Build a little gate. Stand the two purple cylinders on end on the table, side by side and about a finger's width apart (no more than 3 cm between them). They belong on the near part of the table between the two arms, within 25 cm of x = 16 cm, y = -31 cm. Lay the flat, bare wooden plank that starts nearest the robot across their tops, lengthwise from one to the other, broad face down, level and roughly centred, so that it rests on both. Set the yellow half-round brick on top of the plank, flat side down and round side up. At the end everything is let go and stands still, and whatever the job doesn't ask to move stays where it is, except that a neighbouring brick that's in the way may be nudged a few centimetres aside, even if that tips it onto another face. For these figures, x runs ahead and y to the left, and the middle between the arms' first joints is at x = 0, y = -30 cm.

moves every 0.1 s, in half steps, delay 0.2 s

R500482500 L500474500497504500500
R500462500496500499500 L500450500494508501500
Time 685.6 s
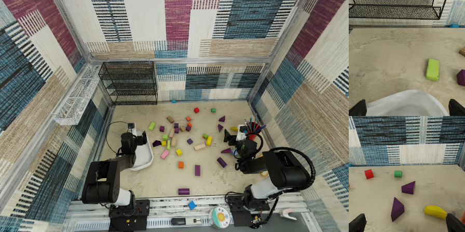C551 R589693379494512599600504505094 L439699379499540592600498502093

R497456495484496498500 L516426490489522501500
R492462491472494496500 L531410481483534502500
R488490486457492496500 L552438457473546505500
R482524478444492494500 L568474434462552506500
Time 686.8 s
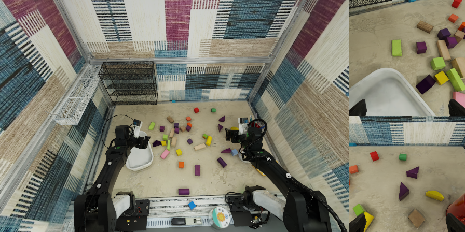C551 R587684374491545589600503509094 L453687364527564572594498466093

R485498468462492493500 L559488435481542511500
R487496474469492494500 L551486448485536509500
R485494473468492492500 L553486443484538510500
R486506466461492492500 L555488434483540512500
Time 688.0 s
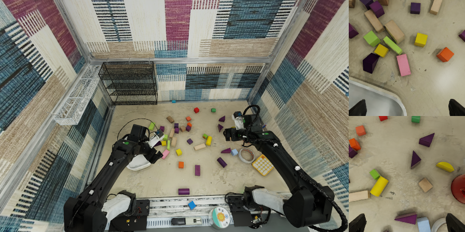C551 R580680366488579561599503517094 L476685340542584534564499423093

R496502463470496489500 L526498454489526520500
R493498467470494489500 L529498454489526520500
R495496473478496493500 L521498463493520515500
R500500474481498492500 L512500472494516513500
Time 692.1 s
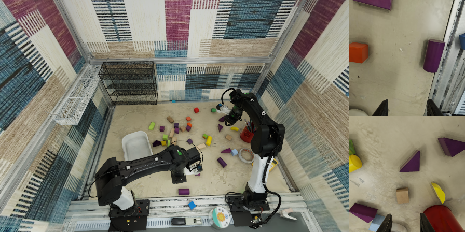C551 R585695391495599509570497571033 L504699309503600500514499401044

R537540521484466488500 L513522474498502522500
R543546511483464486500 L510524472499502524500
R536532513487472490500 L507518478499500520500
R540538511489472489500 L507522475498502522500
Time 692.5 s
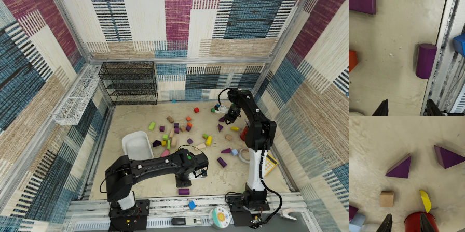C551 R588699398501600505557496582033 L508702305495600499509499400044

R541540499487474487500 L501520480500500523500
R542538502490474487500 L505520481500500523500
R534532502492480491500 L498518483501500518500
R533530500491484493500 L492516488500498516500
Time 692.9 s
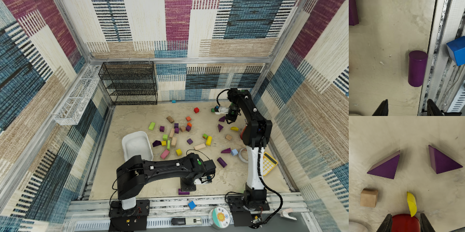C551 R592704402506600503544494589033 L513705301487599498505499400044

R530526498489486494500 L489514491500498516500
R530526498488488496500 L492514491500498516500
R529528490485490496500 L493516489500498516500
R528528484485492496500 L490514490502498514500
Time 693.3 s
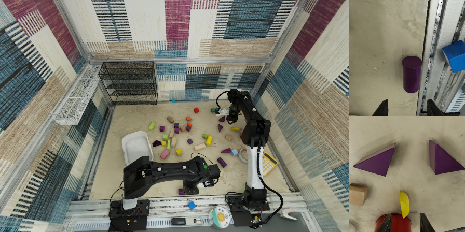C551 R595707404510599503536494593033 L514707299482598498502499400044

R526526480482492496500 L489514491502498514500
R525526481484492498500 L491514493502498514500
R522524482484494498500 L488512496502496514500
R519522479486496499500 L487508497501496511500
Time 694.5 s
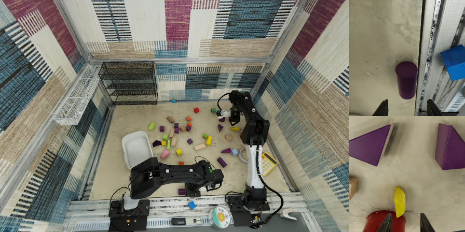C551 R601711404514599497530499595033 L515710297475597499502499400044

hold
hold
hold
R508504493 L497520500
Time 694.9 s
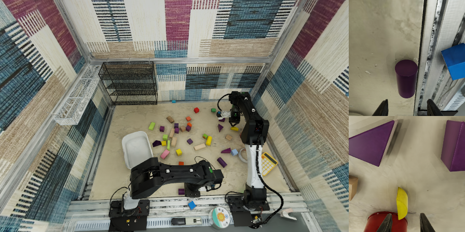C551 R601712403514599495529501596033 L514710297474597499503500400044

R517510488 L496536502
R520518491 L496548502
R522504505513502500500 L502546501
R519490518518502499500 L508538503
R515484522521500499500 L511530506
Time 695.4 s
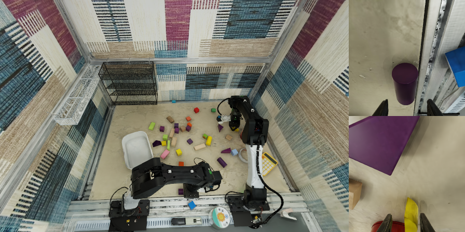C551 R603719398513598486529509595033 L512715297471596498503499400044

R510480526520500501500 L509522505
R507482523518500499500 L508518503
R506482525516500500500 L505516504
R504486521516500500500 L503518502
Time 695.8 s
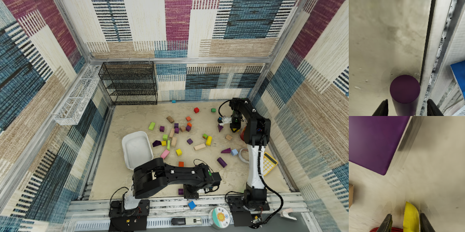C551 R604722397513598488530507595033 L513718297472596499503499400044

R504488521514500498500 L502520504
R504492518513500500500 L502520504
R504492518511502499500 L502514504
R504492518511500499500 L502510504
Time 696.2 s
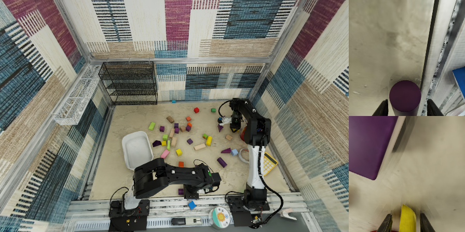C551 R604723398513599490529506595033 L513720297473596499503499400044

R504490518511502499500 L502508504
R504492518510502500500 L500506503
R504492518510502500500 L500506503
R504490518510502500500 L500506503
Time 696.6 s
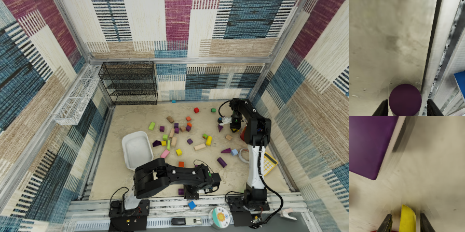C551 R604723398513599490529505595033 L514721297473596499503499400044

R504492518511500499500 L502502501
R503492512508500499500 L502502501
R502490507
R502490504
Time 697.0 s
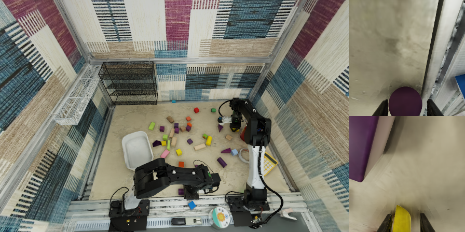C551 R605723399514599493529503596033 L514722297474596499503500400044

R500490500
R500490497
R500490497
R498492499
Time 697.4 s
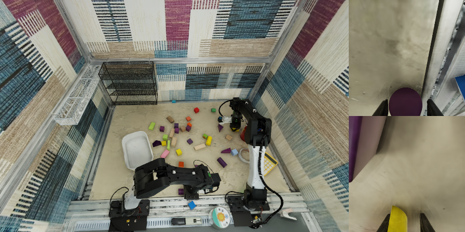C551 R605723400514599495530501596033 L514722297474597499503500400044

R498494496
R498496496
R498496496
R498498496
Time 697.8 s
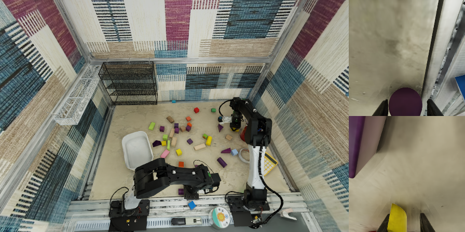C551 R605722400514599496530500596033 L514722297474596499502500400044

hold
hold
hold
hold
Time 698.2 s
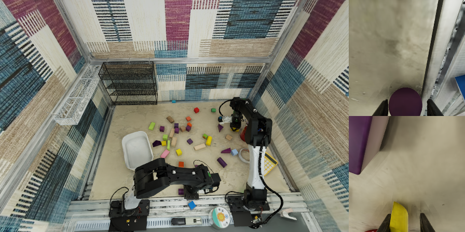C551 R605722400514599495530501596033 L514722297474596499502500400044

hold
hold
R500500503500500500467 L500500500500500500460
R500500503500500500467 L500500500500500500460
R500500503502500501486 L500500500500500500471
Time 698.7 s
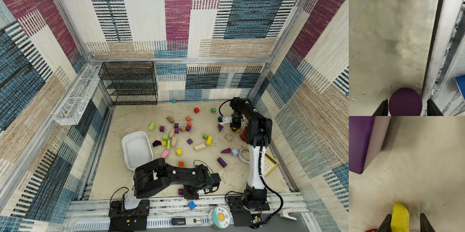C551 R605722400514599495530501596024 L514722297474596499502500400036

R500504500500500500487 L500500500500500500471
R500504500500500500487 L500500500500500500471
R498494503 L500484500
R495484506 L500470500
R490466515 L498444503
R488456518 L501420506
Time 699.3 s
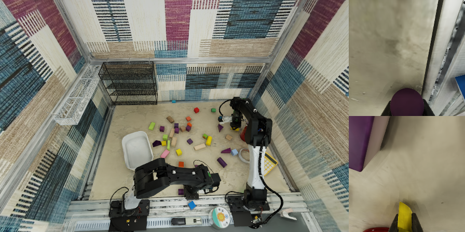C551 R605721400514599495530500596014 L513722297473596499502499400029

R480460515502502501490 L507420511502502478490
R473478505500502500490 L504430514501502463490
R463488499502502501490 L498446516500504452490
R459476511510502500490 L502462517501506444490
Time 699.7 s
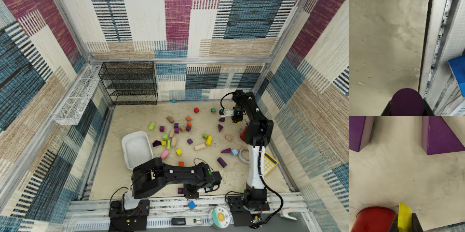C551 R605709406514599504529492595014 L513715297475597499502499400029

R450454512514502501490 L515474517500508439490
R444432509517504501490 L526476518498510435490
R440432483512506501490 L534476519498510432490
R441440456506506502490 L538474520499512430490
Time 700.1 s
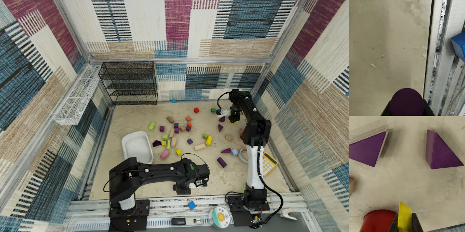C551 R598706406514599505528491596014 L507711300495600500501500400029

R460466453499506502490 L541474512501512444490
R466488443493506502490 L543470514500512442490
R468504441489508501490 L543468516498512438490
R463512425484508500490 L532470518498512432490
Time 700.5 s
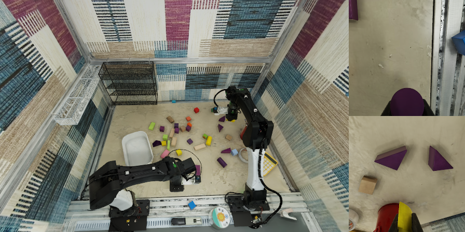C551 R590696401513599509528488595014 L506710303518598499499499400029

R457504425487506500490 L532464520499512428490
R458502424487506500490 L539458521501516424490
R463506425486508499490 L542456521501518422490
R466526427490508500490 L544452519502518423490
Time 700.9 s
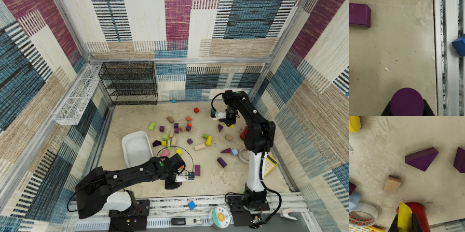C551 R585697389514599500529496596014 L504711306540592496498497400029

R466546424492508501490 L542450518503518426490
R470546441497506500490 L543446514505518435490
R474556472505506504490 L539444515508518435490
R478564493509506505490 L536444516508518438490
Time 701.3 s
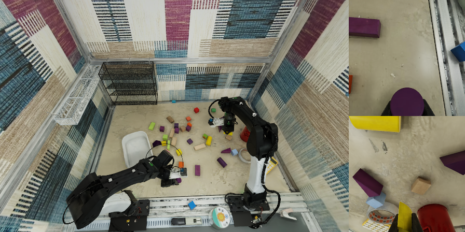C551 R581700376516598492530503595014 L504712309561579492496493400029

R481572498509506505490 L530448514507516439490
R483568505508506503490 L528450512507516442490
R483554512509504505490 L527452511508516445490
R485546516509504505490 L523454510508516451490
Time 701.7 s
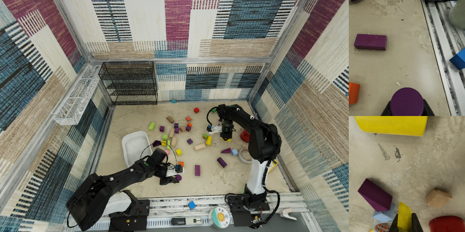C551 R580709371516598491531503595014 L505710311576564490493493400029

R487544510505504504490 L523454510510516455490
R488540506 L521454509511514460490
R488540503 L518460506509514459490
R490542500 L515466507509512459490
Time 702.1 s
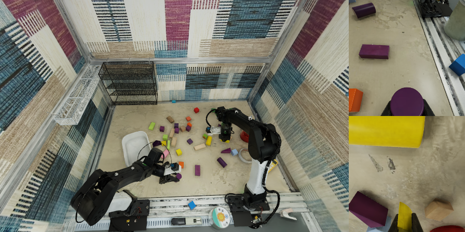C551 R579714372515599495532500595014 L505710312585552488491493401029

R490546497 L514470508508512458490
R491548495 L514468508508512458490
R489546494 L515460510510512462490
R491542493 L515456507512510469490
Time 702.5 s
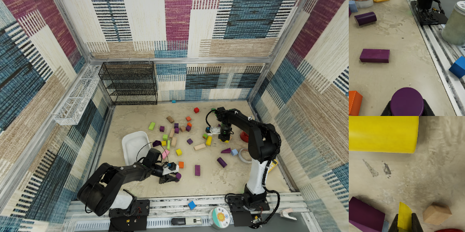C551 R579716373515599497532498595014 L505711313590542486488492401029

R491536493 L513456506513510474490
R491534493 L512462501509508479490
R491532493494502501490 L510468500506508482490
R492532491494502501490 L508470499507506485490
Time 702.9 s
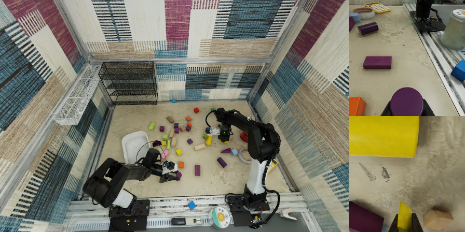C551 R579717373515599497532498595014 L506710314593535486486495401029

R492528491 L506476499504506488490
R494516495 L503484500503504492490
R497504500 L503490500
L502494501
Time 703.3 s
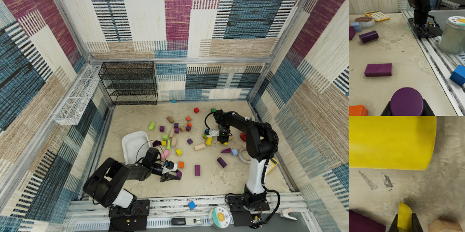C551 R578721372515599495532500595014 L507707314594530484484498401029

L500496503
hold
hold
R501498498500500500531
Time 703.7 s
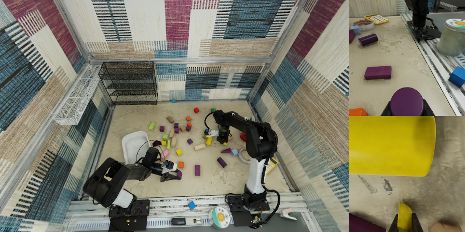C551 R578721372514599495533500594014 L507706314594528483483498401029

R501498498500500500531
R500498500500500500525
hold
hold
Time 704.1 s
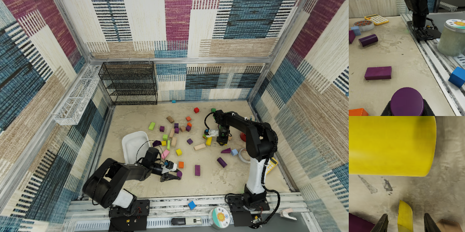C551 R578721372514599495533500594043 L507706314594528483483498401029

hold
hold
R500486500 L502522504
R500472500 L502546504
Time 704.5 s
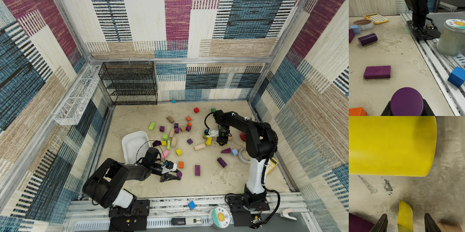C551 R578721372514599495533500594044 L507706314594528483483497401029

R500448500500504500500 L500556503
R500426503501508498500 L498552499
R496406492499520494500 L500526497507500498490
R495396473497530490500 L500512497508500496490
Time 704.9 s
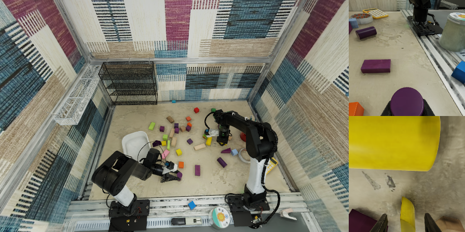C551 R578719372514599493533501594044 L507712314594529482483495402029

R496416469497526490500 L498506496507500498490
R496432443494530488500 L496510492
R494446424493534487500 L495512491
R495456429494532488500 L496514489
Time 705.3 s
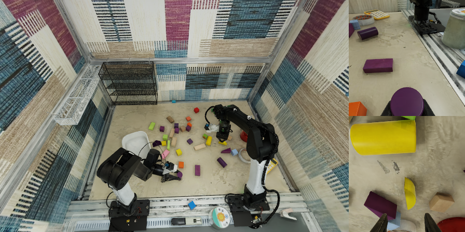C551 R576708371515598491544501590044 L508713315595528484483499401029

R493466418493534487500 L495512491
R493476413494540485500 L497506495
R495484422493536487500 L500504497
R492490423494536488500 L500504497
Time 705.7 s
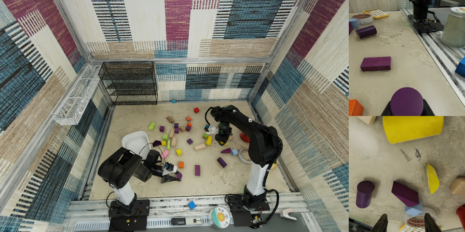C551 R573704361518597486556502583044 L507714314595528483483499401029

R492494430496536489500 L500504497
R492498430495534491500
R493494451496526492500
R496502466497524495500
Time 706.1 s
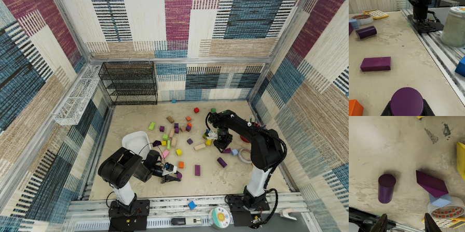C551 R571704349521595479569501573044 L507714314595528484483500401029

R498508473498520496500
R500514474497518495500
R496514482500514497500
R495512491501512498500
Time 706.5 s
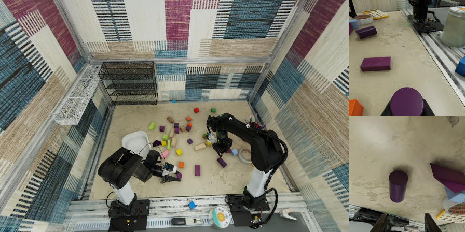C551 R571706343522594473577501564044 L507714314595528484483500401029

R496514492501510498500
R496514492501510498500
R496516492501510498500
R497514495501508498500
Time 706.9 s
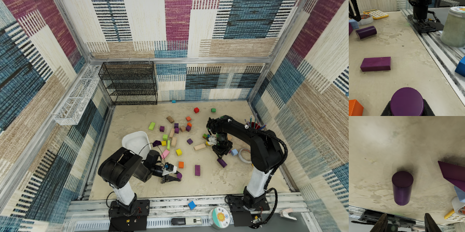C551 R570709341521593471580500560044 L507714314595528484483500401029

R497508498
R497504500
hold
hold
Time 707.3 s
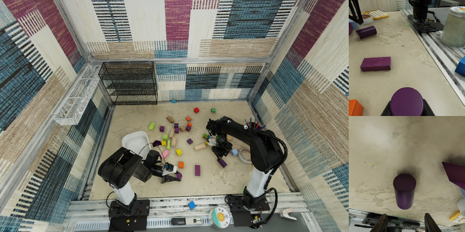C551 R570710340520593470583500556044 L507714314595528484483500401029

hold
R500520497
R501532496
R500540497
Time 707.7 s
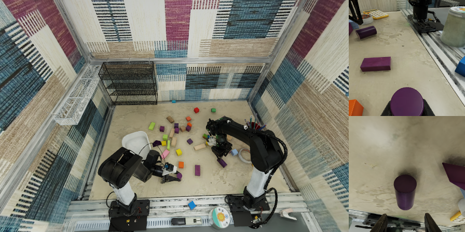C551 R569711340520593471583500556044 L507714314595528484483500401029

R499540502
R496534505
R498528506
R498524506
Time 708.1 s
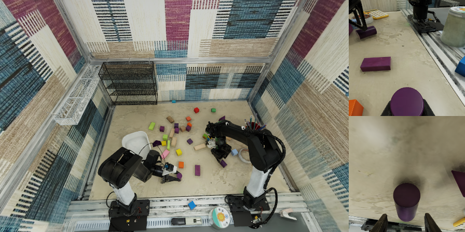C551 R570716339521593470583500556044 L507714314595528484483500401029

R498522506
R499524504
R500522503
R502516501
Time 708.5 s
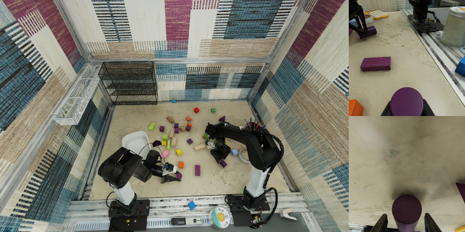C551 R569719339520593471583500556044 L507714314595528484483500401029

R500510500
R500506503
R502504501
R500504500
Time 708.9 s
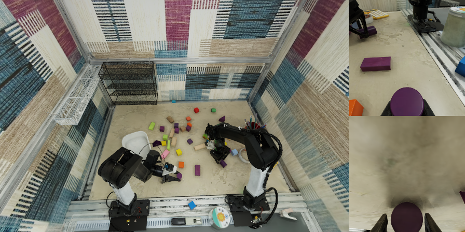C551 R569721339520593471583500556044 L507714314595528484483500401029

R500504500
hold
hold
hold
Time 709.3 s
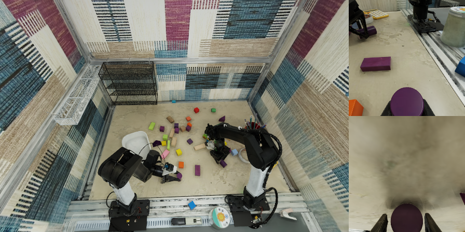C551 R569721339520593471583500556044 L507714314595528484483500401029

hold
hold
R502500501500502500460 L500500500500500500515
R502500501500502500460 L500500500500500500515
R502500501500502500471 L499500502500500500514
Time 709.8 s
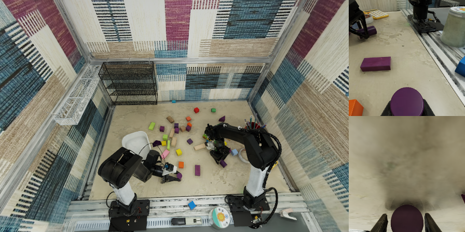C551 R569722339521593470583500556037 L507714314595528484483500401030

R502500501500500500471 L505484507505502494500
R502500501500500500471 L508476512510504490500
L510476510511504489500
R502484501 L506466512511504489500
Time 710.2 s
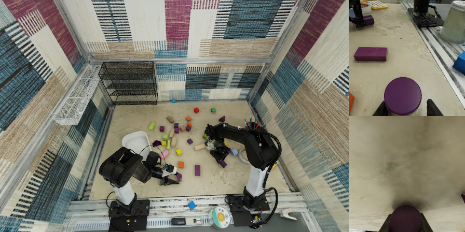C551 R569722339521593470583500556030 L506718313593532484485493401043

R502470501 L504456511510504490500
R500448500505500504490 L494440508508504493500
R500428500511498506490 L488432503504504495500
R497410498522494515490 L481432511
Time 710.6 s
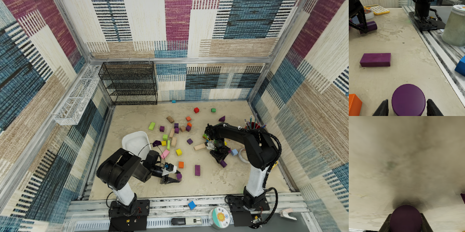C551 R569721340521593470583500556030 L506714314594530485485498401043

R491398498531492522490 L479440519492506501500
R481406492534490524490 L481464541489502507500
R471422482531488525490 L483486553489500514500
R470446474522486520490 L485502544490500515500
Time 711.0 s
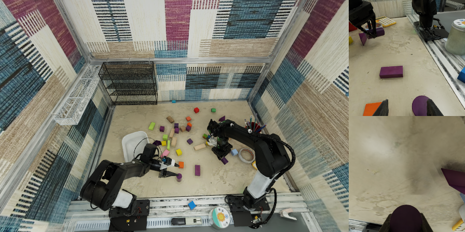C551 R568709341514598483583498556030 L504702321595529488486504401043

R457462474524488524490 L487512551490496523500
R445466477530490526490 L486514560495490529500
R447472483529492525490 L487514556498488529500
R435476489533494529490 L488516564498486532500
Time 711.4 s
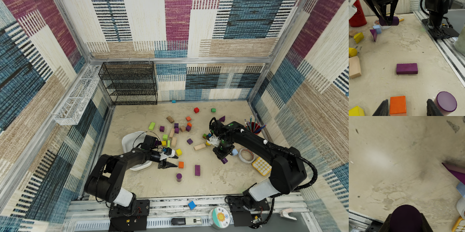C551 R564701337505600496579498562030 L503699331593535489489501401043

R429482493535496533490 L488520570497484536500
R437488493530496529490 L490520564495486532500
R430484495535496533490 L503518567496484535500
R422484499537498537490 L513520567493482538500
